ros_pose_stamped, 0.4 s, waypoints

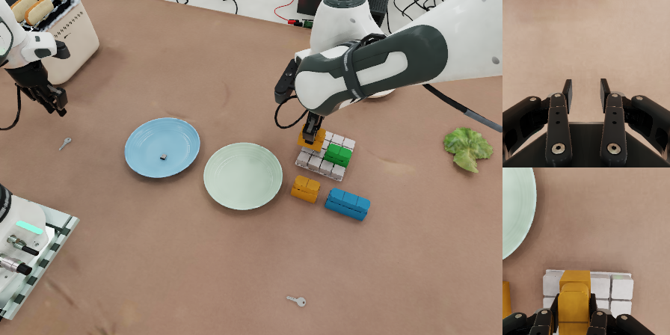R 443 -59 76, 0 0 -100, 99 -11 0, 32. L 326 633 58, 0 0 -100, -3 -100 0, 35. Camera -98 -70 719, 52 17 -84, 31 -95 0
right_pose: {position: {x: 0.4432, y: -0.0590, z: 0.0762}, orientation: {x: -0.745, y: -0.668, z: 0.003, w: 0.000}}
right_gripper: {position: 0.0323}
left_pose: {position: {x: 0.3258, y: 0.6328, z: 0.0575}, orientation: {x: 1.000, y: -0.015, z: 0.000, w: 0.001}}
left_gripper: {position: 0.0347}

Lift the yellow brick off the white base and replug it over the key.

right_pose: {position: {x: 0.4396, y: -0.0663, z: 0.0678}, orientation: {x: -0.753, y: -0.658, z: 0.003, w: 0.000}}
right_gripper: {position: 0.0004}
left_gripper: {position: 0.0341}
